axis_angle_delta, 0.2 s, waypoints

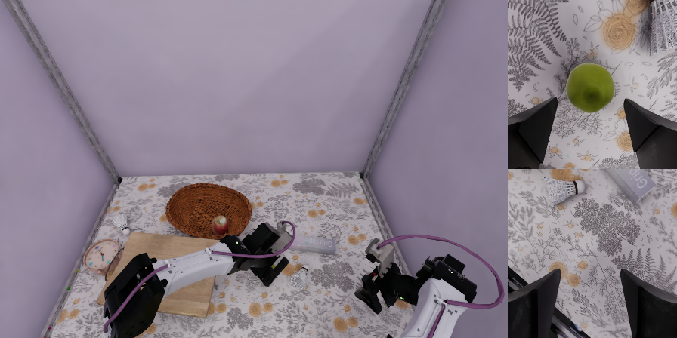R 191 -363 162, 58 50 -64, 65 -76 -2, 69. L 289 -94 59, 32 -43 -84, -80 -60 0, 76. Camera -75 -62 885, 71 0 -71, -2 -100 -1

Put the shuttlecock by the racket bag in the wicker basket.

right position: 0.0 0.0 0.0; rotation: -0.74 -0.37 0.56 0.1; gripper: 6.8
left position: 0.1 0.0 1.8; rotation: -0.82 -0.56 0.09 0.9; gripper: 7.6
